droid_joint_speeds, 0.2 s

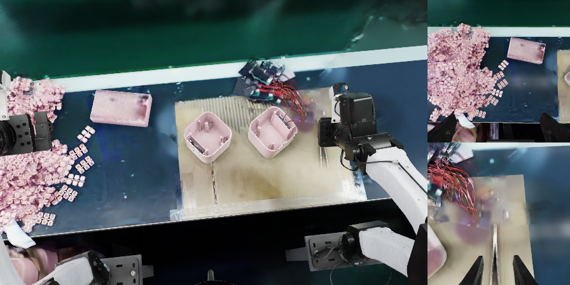R joints 4 74 36 -21 4 5, 306 -302 70, 53 -3 -85, -6 -100 0, 35. L joints 13 77 98 -84 5 12, 276 360 310, 46 2 -89, 1 -100 -2, 95. Camera 1 29 958, 31 -3 -95, -11 -99 0

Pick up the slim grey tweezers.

[0.01, 0.09, -0.06, 0.14, 0.02, 0.02, 0.64, 0.00, 0.00, 0.00, 0.00, 0.00, 0.00, 0.00]
